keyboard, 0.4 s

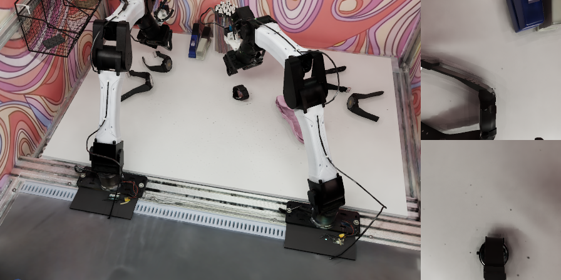R 91 934 1097, -18 92 35, 89 -1 46, 63. L -169 946 1234, 29 91 29, 91 -16 -39, 56. Camera 1053, 0 76 65, 100 0 0

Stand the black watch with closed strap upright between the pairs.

-
